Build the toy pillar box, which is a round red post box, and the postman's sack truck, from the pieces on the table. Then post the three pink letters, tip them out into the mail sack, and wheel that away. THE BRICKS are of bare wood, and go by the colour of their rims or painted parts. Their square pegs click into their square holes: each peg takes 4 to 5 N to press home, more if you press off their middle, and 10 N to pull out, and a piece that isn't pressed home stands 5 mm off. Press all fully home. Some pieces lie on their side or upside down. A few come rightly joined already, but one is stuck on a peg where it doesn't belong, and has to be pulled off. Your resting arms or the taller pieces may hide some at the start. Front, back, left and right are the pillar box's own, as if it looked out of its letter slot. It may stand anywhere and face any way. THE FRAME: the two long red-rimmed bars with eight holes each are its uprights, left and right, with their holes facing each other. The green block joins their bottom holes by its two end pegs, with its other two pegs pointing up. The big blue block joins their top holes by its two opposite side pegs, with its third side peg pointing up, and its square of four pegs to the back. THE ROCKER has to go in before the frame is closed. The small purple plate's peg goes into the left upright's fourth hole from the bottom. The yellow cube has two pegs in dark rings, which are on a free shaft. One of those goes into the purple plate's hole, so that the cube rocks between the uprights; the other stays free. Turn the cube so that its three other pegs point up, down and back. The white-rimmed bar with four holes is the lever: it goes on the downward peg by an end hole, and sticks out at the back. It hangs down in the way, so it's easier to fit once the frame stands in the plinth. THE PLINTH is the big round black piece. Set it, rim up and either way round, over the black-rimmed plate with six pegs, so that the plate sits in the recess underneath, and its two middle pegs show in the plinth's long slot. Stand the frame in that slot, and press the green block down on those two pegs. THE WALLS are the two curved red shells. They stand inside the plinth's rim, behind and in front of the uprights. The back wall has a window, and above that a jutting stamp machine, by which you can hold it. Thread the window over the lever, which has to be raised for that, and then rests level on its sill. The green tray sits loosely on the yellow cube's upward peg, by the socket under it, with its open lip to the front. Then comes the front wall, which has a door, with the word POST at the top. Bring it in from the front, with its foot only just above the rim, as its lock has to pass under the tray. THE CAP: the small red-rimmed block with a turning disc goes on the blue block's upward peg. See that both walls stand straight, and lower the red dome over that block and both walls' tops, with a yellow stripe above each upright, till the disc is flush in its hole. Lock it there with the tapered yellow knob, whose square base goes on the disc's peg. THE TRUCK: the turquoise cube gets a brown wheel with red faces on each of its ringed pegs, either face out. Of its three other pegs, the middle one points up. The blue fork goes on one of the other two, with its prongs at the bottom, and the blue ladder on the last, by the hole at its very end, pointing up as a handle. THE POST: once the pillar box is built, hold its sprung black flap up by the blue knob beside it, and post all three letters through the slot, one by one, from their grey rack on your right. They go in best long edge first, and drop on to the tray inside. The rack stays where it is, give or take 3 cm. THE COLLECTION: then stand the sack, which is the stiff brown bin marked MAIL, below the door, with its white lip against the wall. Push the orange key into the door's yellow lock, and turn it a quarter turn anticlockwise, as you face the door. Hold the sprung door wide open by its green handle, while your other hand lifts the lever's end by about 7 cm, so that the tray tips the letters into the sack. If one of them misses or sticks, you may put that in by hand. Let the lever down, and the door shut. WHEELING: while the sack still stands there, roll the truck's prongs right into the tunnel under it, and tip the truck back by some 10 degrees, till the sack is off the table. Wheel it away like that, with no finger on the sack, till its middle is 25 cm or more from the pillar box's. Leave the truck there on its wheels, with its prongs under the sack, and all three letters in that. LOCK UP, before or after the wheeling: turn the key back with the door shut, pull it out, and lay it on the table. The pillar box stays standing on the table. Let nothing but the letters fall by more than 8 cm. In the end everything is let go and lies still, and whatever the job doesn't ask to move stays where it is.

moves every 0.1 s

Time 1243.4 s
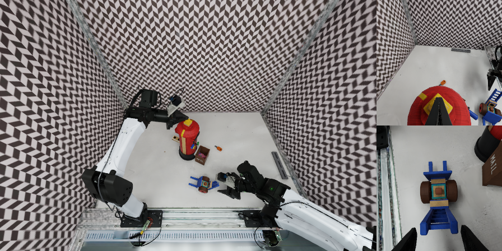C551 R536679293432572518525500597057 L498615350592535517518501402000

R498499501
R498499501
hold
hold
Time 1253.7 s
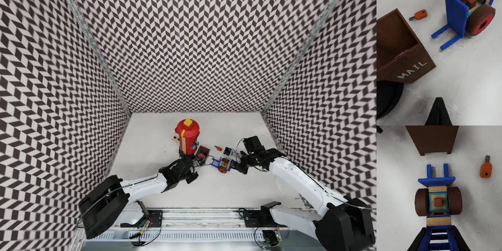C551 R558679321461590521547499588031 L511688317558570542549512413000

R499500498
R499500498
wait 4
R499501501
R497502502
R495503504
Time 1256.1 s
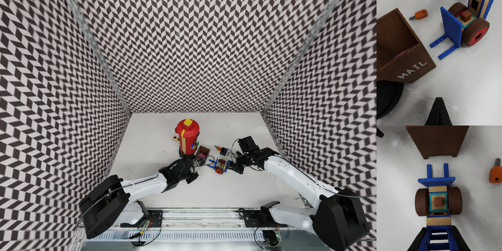C551 R553682321460590518546503589031 L511688317558570542549512414000

R500498507
R501498506
R501498505
R501498504
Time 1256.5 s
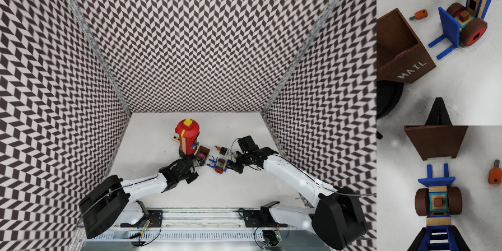C551 R553682322460590518546503589031 L511688317558570542549512414000

R501498504
R501498504
R501498504
R501498503
R501498502
R500498501
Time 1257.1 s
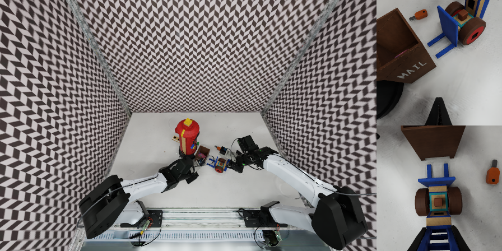C551 R553682322461590519547502588031 L511688317558570542549512414000

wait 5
R500500500
R499502500499500500490
R498502501
R497502501
R495502502
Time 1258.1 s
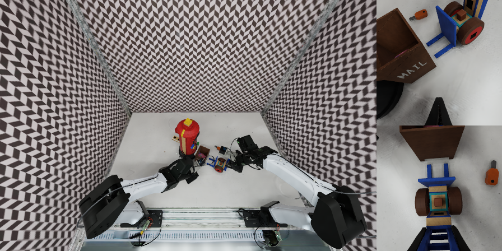C551 R553682323461590519547502588031 L511688317558570542549512414000

R495502502
R493502503
R493502503
R492502504
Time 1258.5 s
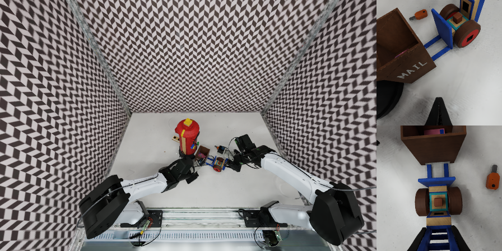C551 R551682324461590518547502588031 L511688317558570542549512414000

R492502504
R493502504
R494502503
R495502503
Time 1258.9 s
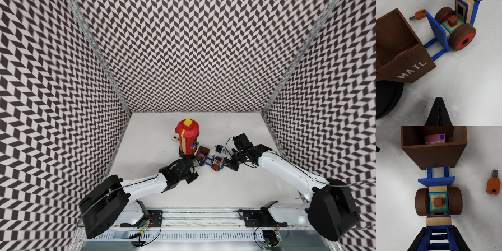C551 R548682325461590518547502588031 L511688317558570542549512414000

R495502503
R496502502
R496502502
R498502501
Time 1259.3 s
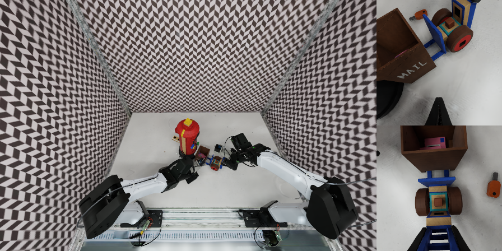C551 R547682326461590518547502588031 L511688317558570542549512414000

R499502501
R500502500
R500502500
R500502500
R500502500
R500502500
R500502500
R500502500
R500502500
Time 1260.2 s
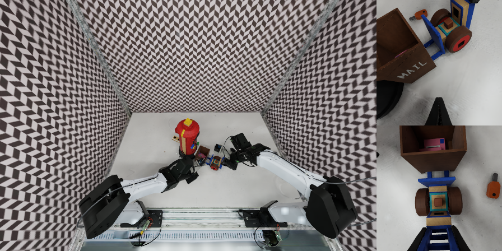C551 R547682326461590519547502588031 L511688317558570542549512414000

R500502499
R500502499
R501502499
R501502499
R501502498
R501502498
R501502498
R501502498
R501502498
R501502498
R501502498
R501502499
R501502498
R501502498
R501502499
R500502499
R499502500
R498502500
R497501501500499500490
R495501501
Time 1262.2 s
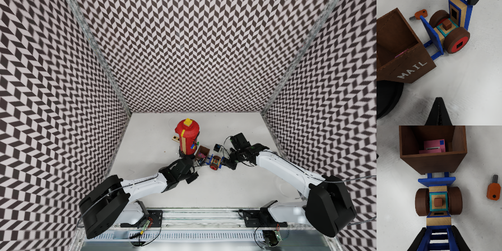C551 R546682327461590519547502588031 L511688317558570542549512414000

R495501502
R493501503
R492501503
R493501503
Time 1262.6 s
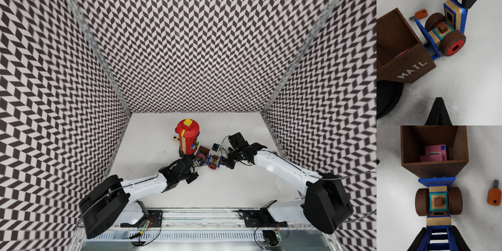C551 R544682328460590519546502589031 L511688317558570542549512414000

R494501502
R495501502
R496501502
R496501502
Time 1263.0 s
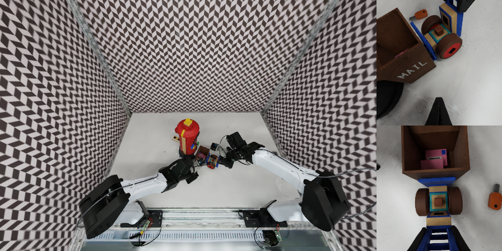C551 R542682329460590519546502589031 L511688317558570542549512414000

R497501502
R498501501
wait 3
R504506497498501498490
R508511494497501498490
R509512493496501497490
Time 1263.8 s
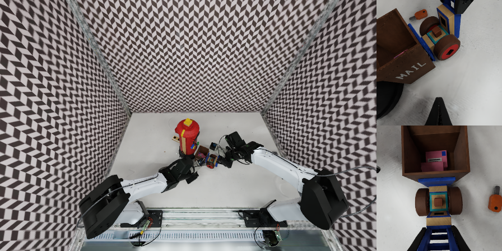C551 R541682329460590519546502589031 L511688317558570542549512414000

R509513493497501498490
R510513492497501499490
R511513492498501500490
R512513490498501501490
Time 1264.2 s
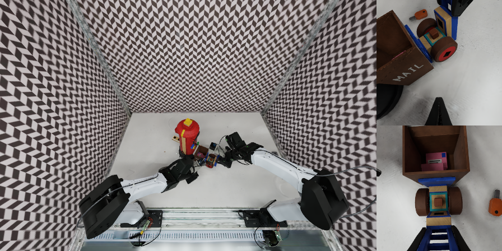C551 R540683330457588520546502589031 L511688317558570542549512414000

R514514489498501502490
R515514488498501503490
R515514488499501503490
R515514488499501503490
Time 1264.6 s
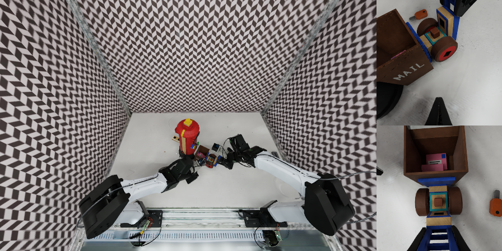C551 R541683329452585523546502589031 L511688317558570542549512414000

R515514488498501502490
R515514488498501501490
R514514487497501501490
R515514487497501500490
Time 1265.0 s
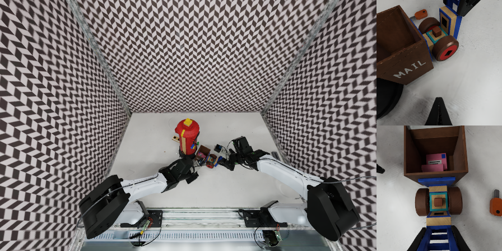C551 R542684328446580526546502589031 L511688317558570542549512414000

R514514488497501500490
R514514488497501499490
R514514488496501499490
R514514487496502498490
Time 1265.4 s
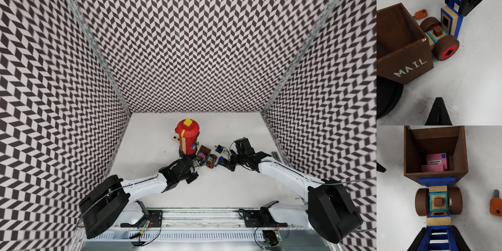C551 R543684328443578527545502589031 L511688317558570542549512414000

R513513488496502497490
R513513488495502497490
R513513488495502496490
R513513488495502496490
R513513489495502496490
R513513489495502496490
R513513489495502496490
R513513489495502496490
R513513489495502496490
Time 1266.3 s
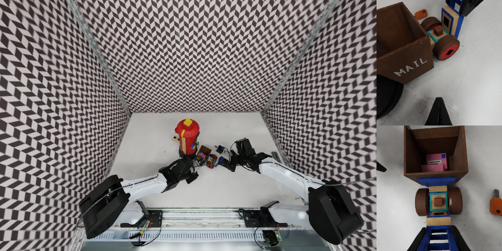C551 R543684328443577527545502589031 L511688317558570542549512414000

R513513489495502496490
R511512489495502496490
R509512490495501496490
R507512491494501496490
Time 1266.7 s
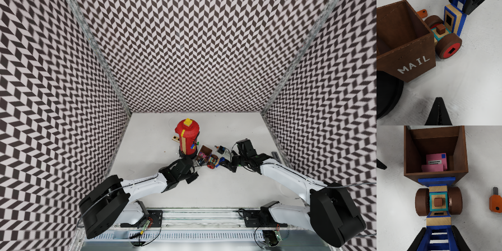C551 R544684327443577528546502589031 L511688317558570542549512414000

R507512491494501496490
R507512491495501496490
R509513490494501496490
R510514489494501496490
R513514487494501496490
R515514486493502496490
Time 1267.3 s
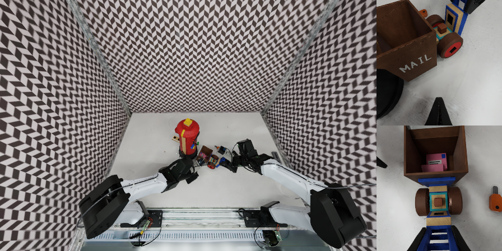C551 R545684327442577528545502589031 L511688317558570542549512414000

R518514484493502496490
R519514483493502495490
R522513481493501495490
R525513480493501495490
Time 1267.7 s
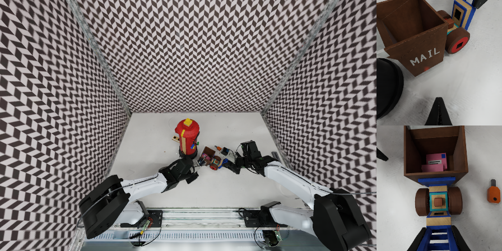C551 R548684325442577528546502589031 L511688317558570542549512414000

R527513479493501496490
R526512479494501496490
R525512479494501496490
R525512479494500496490
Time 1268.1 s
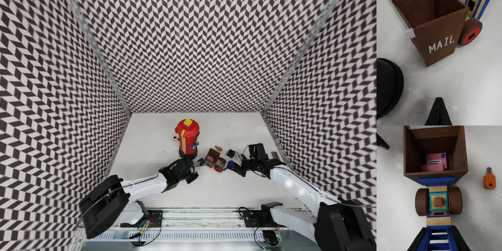C551 R556684322442576529547503588031 L511688317558570542549512414000

R525511479494500496490
R524511479494500496490
R524510479494500496490
R524510479495499496490
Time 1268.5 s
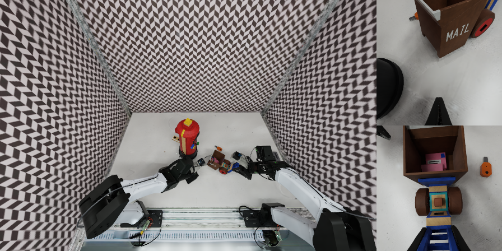C551 R563684318442576529548503588031 L511688317558570542549512414000

R524510480495499496490
R523509480495499496490
R523509480496498496490
R523509480496498496490
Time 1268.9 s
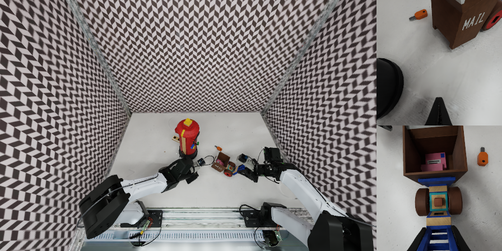C551 R569684315442576529548504588031 L511688317558570542549512414000

R522508480496498496490
R522508481496498496490
R522507481496498495490
R522507481496497495490
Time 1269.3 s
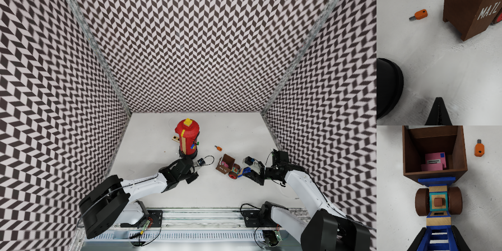C551 R576684312442576530549503587031 L511688317558570542549512414000

R522507482496497495490
R521506483496497495490
R519504485497496496490
R517504487497496495490
